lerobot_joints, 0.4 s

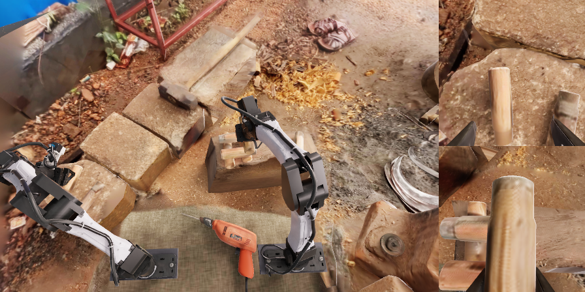R joints 18 113 89 -44 5 11, 449 -121 412, 39 5 -92, 10 -100 -1, 40. L joints 54 129 103 -53 26 68, 343 590 363, 45 -12 -89, -28 -96 -1, 70. Camera -87 -8 1310, 48 -1 -88, -4 -100 -1
{"right_j1.pos": 18.0, "right_j2.pos": 113.4, "right_j3.pos": 89.4, "right_j4.pos": -43.5, "right_j5.pos": 4.9, "right_j6.pos": 11.3, "right_grip.pos": 44, "left_j1.pos": 53.5, "left_j2.pos": 129.3, "left_j3.pos": 102.8, "left_j4.pos": -53.0, "left_j5.pos": 25.9, "left_j6.pos": 67.6, "left_grip.pos": 76}

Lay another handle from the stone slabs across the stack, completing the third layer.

{"right_j1.pos": 17.9, "right_j2.pos": 112.9, "right_j3.pos": 90.1, "right_j4.pos": -43.9, "right_j5.pos": 5.8, "right_j6.pos": 11.8, "right_grip.pos": 0, "left_j1.pos": 56.3, "left_j2.pos": 136.1, "left_j3.pos": 109.4, "left_j4.pos": -55.5, "left_j5.pos": 24.4, "left_j6.pos": 67.4, "left_grip.pos": 77}
